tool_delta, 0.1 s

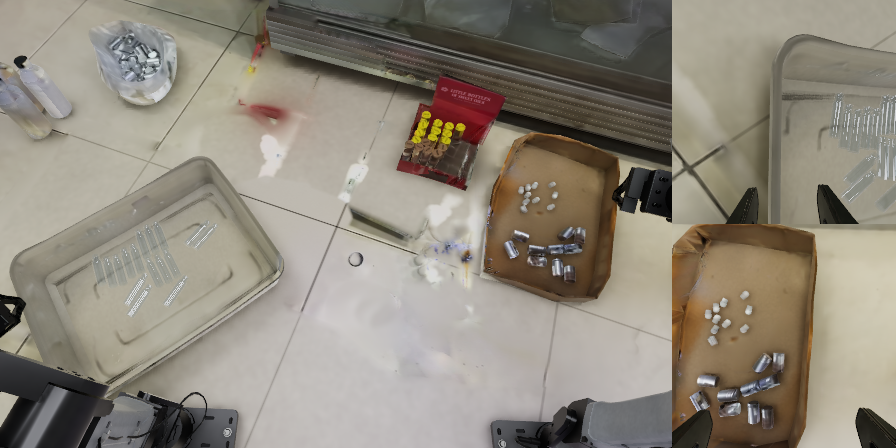R 515 612 347, 7 89 45, 97 5 -26, 90. L -513 674 179, -7 84 54, 76 -30 58, 37. Camera 800, 1 90 45, 100 -1 0

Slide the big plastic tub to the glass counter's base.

R500500500500500500502 L508502497495504502499
